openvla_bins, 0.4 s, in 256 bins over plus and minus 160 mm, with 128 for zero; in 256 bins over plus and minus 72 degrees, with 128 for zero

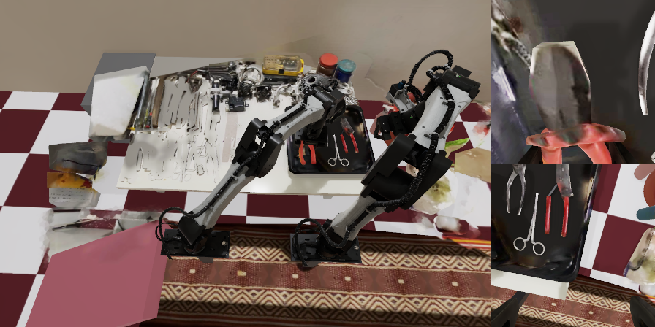R 435 -94 788, -5 22 98, 98 -18 9, 94. L 221 -64 956, 3 45 89, 99 10 -9, 52. Camera 846, -2 -47 -88

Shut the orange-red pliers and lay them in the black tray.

128 128 128 128 128 128 255 127 128 128 128 128 128 33
